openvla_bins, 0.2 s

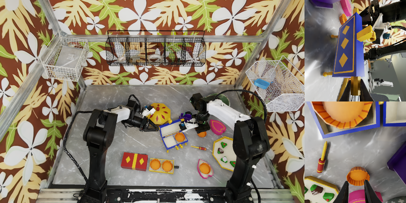R 258 162 916, 4 65 76, -21 -74 64, 23. L 24 151 889, 94 34 0, 13 -37 -92, 14. Camera 888, 0 -63 -78

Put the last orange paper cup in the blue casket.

146 131 136 125 132 132 61 128 128 128 128 128 128 0
